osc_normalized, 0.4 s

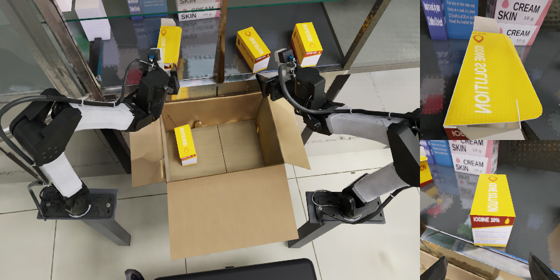R 373 -165 188, 85 43 -29, 46 -89 3, 79. L 393 157 169, 96 -11 -26, -8 -99 13, 55. Camera -257 23 976, 45 -1 -89, 1 -100 1

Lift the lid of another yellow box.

[0.000, -0.001, 0.003, 0.009, -0.001, -0.008, -0.74, 0.000, -0.005, 0.006, 0.004, 0.000, 0.000, -0.78]
